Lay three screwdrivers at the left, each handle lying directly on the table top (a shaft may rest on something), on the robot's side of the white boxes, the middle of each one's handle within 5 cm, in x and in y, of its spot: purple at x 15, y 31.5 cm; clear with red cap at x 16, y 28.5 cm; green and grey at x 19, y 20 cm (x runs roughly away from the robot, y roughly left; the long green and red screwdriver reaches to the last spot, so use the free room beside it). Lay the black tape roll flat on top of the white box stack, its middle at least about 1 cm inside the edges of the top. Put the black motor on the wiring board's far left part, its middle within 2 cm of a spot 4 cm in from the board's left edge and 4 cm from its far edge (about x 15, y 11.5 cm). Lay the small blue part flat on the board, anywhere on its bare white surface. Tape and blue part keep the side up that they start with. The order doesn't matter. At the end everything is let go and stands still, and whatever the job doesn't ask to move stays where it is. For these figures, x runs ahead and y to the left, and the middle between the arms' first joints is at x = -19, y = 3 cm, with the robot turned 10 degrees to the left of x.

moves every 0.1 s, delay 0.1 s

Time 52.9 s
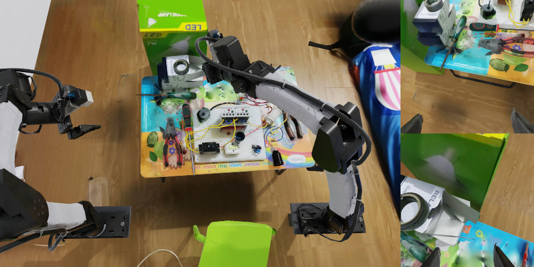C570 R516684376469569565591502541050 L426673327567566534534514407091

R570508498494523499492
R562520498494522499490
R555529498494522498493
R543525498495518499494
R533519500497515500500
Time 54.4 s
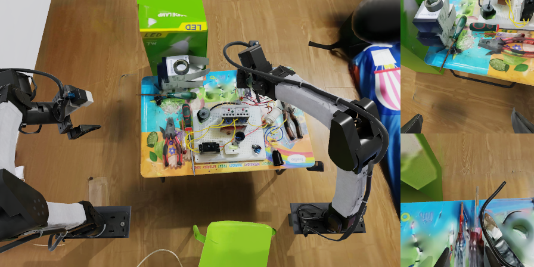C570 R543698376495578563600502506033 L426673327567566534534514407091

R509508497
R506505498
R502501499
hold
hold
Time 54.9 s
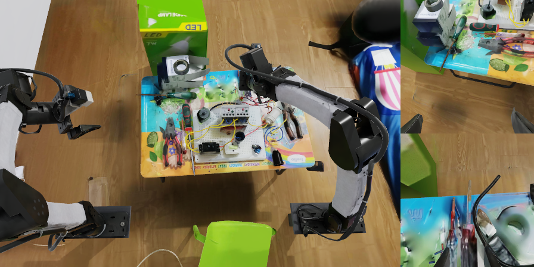C570 R545701375497579561600500504033 L426673327567566534534514407091

hold
R501506500500500500494
R503514500500500500494
R503514499
R503516499
R502516500
R501517499
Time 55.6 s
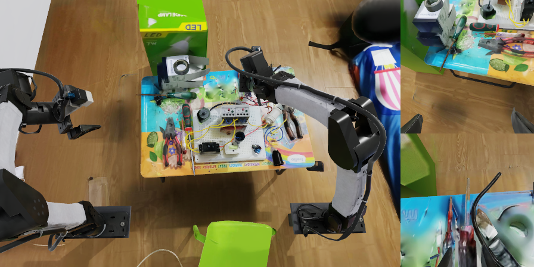C570 R546704376497578562600501504027 L426673327567566534534514407091

R501515498
R501513499
R500511500
R500512500
R501513499
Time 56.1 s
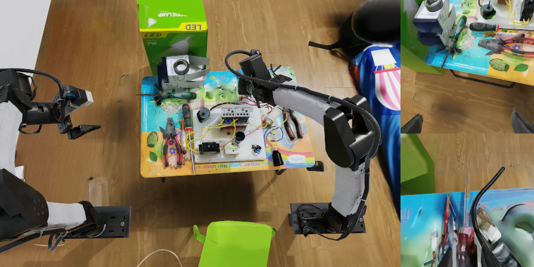C570 R546709376497578562600501504027 L426673327567566534534514407091

R501512498
R501508499
R500505499
R500504500
R500504500
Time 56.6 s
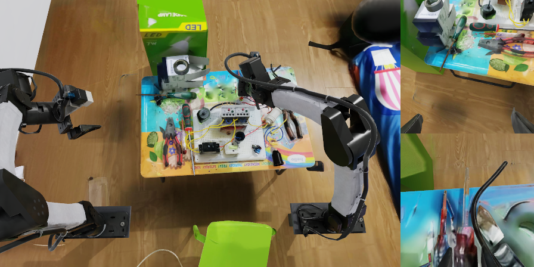C570 R546711376497578562600500504027 L426673327567566534534514407091

R500504500
R500503500
hold
hold
hold
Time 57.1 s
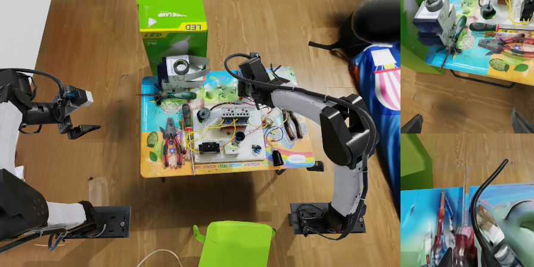C570 R546712375498579562600500504027 L426673327567566534534514407091

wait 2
R499500500500499500484
R499499500500499500484
R499499500500500500488
R499499500500500501488
R499499500500500501488
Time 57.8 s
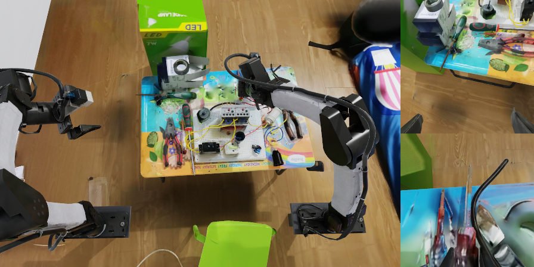C570 R546712376498579562600500504024 L426673327567566534534514407091

R498488501503500502490
R497476503505500503490
R497457504508500505490
R496439505511500507490
R496431506512500508490
R496432505512500508490
R498452503509500506490
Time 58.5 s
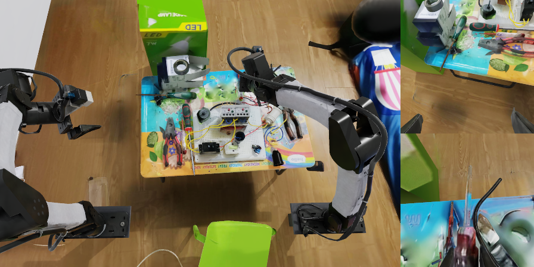C570 R545701377494574567600504504024 L426673327567566534534514407091

R499468501506500504490
R499476500504500503490
R499477500504500503490
R499477500504500503490
R499477500504500503490
R499479500504500503490
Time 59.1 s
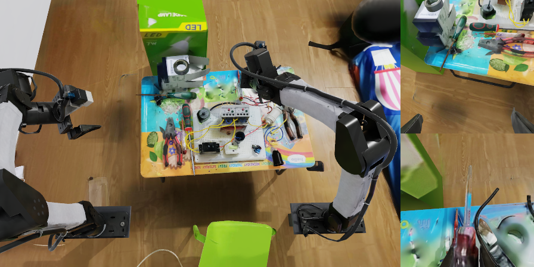C570 R545696378493571570600506504024 L426673327567566534534514407091

R499486500
R500496499
R500502499
R500503499
hold
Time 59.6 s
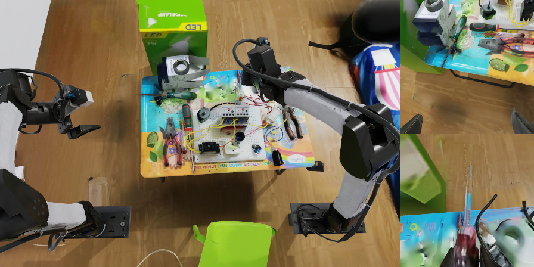C570 R545691378491569572600508505024 L426673327567566534534514407091

hold
R492493495499498500490
R484484490499496500490
R474476485499494501490
R463464485502492504490
R456457485504491506490
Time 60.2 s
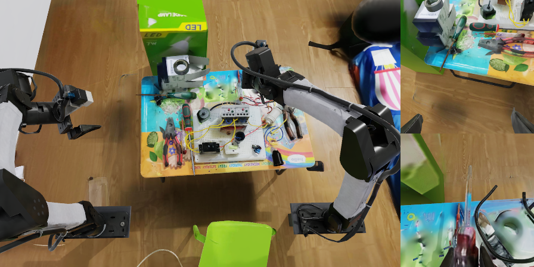C570 R544691374491573568600505507024 L426673327567566534534514407091

R455463483503491506490
R455471481502492505490
R454478478501492505490
R453481477501493505490
R454484477501493505490
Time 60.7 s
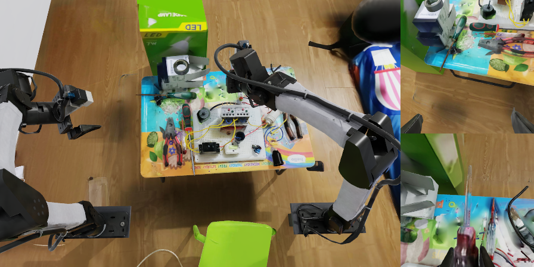C570 R528683365481572566598508520024 L426673327567566534534514407091

R454486478501494505490
R455490478500494504490
R455493478499494504490
R455498478499494503490
R454505477498494502490
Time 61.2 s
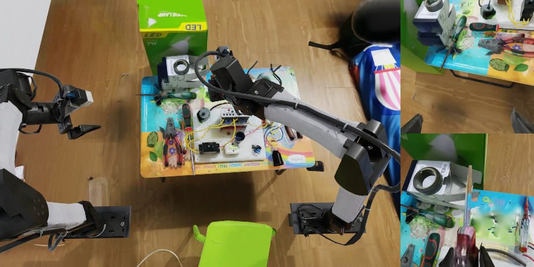C570 R510676354469569565594514531024 L426673327567566534534514407091

R454510476497494501490
R454510476497494501490
R454510478497493501490
R453511479497493502490
R453514479497493502490
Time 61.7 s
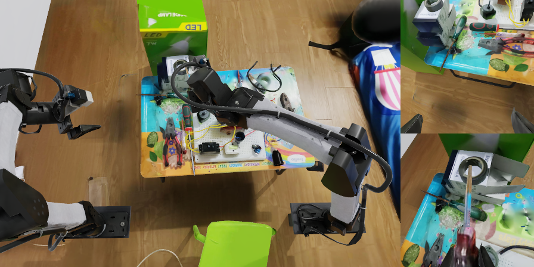C570 R496676346462570560591515539024 L426673327567566534534514407091

R453521481497493501490
R453527484497492501490
R454531486496492500490
R456536491497492500490
R457537493497491501490
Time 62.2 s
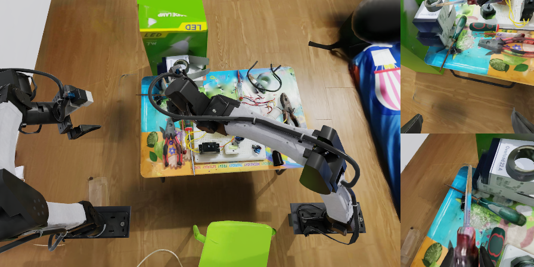C570 R480682341454570555586519548024 L426673327567566534534514407091

R458540494498491501490
R458541495498490501490
R459541495498490500490
R462538494498490500490
R472530492499492499490
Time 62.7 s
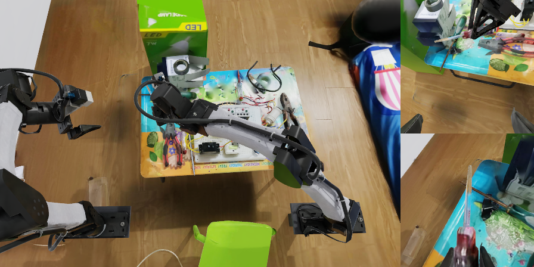C570 R466694342448570549581522554024 L426673327567566534534514407091

R478528492499493499490
R480527493499495499490
R481528494499495499490
R484529493499496498490
R487529492499496498490
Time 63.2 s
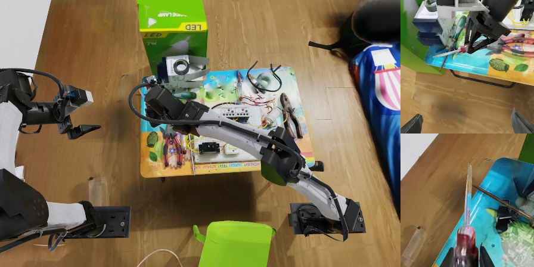C570 R460701343445569546578524558024 L426673327567566534534514407091

R489525492499497498490
R489523493499497498490
R488522493
R489524493500497498490
R491525492499497498490
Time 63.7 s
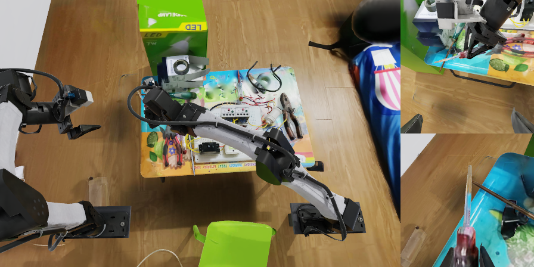C570 R458704343445570546578524558024 L426673327567566534534514407091

R492523492499498498490
R492519492
R491515492
R491514492
R492515492
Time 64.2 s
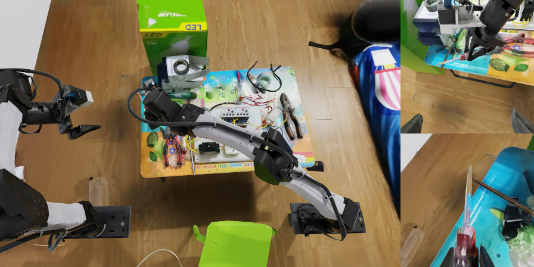C570 R458707343445570545578523559024 L426673327567566534534514407091

R493517492
R495516492
R497509495
hold
hold
